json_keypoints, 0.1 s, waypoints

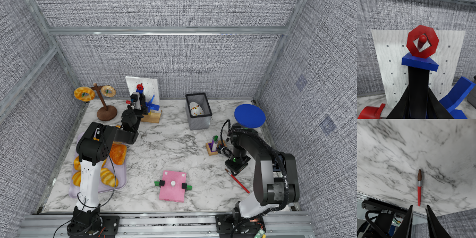R 207 -320 59, -20 -10 -98, 61 -79 -5, 26. L 588 150 181, 97 -16 16, -16 -99 0, 25. Camera -128 -44 878, 63 -1 -78, -1 -100 0
{"right": {"points": [230.8, -308.5, 176.0, 193.0, -302.0, 60.1, 220.7, -338.0, 58.0]}, "left": {"points": [470.8, 168.4, 161.2, 584.1, 127.3, 180.7, 591.3, 172.0, 180.4]}}

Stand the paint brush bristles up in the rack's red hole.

{"right": {"points": [229.9, -310.2, 176.1, 192.8, -302.8, 59.9, 220.9, -339.1, 57.7]}, "left": {"points": [479.7, 169.7, 154.6, 594.9, 140.3, 173.6, 598.2, 160.0, 173.7]}}
